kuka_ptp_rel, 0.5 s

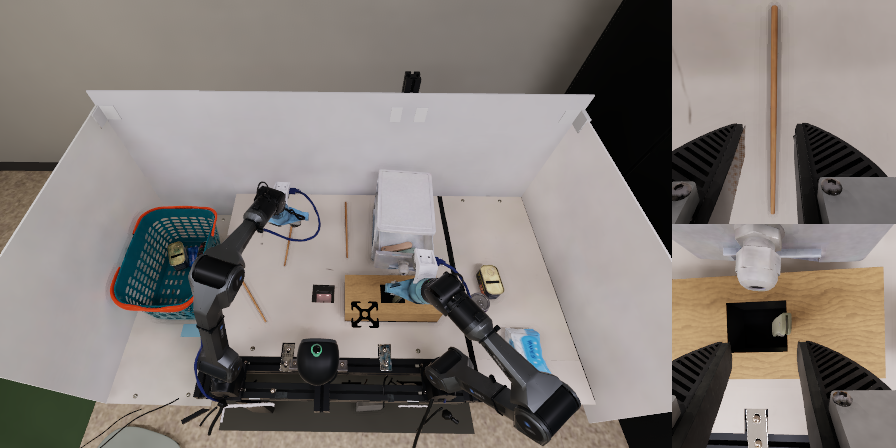R joints 35 51 -46 -10 66 41, 188 -197 308, 41 12 -90, -2 -99 -14, 45. L joints -18 109 -91 5 56 -17, 444 161 245, 34 -3 -94, -6 -100 1, 32. Camera -193 -8 1178, 56 1 -83, 1 -100 0

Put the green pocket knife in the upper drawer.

R: PTP_REL {A1 -5.08, A2 7.61, A3 7.34, A4 0.74, A5 -12.40, A6 -5.12}
R: GRIP(45.7)
L: GRIP(30.1)
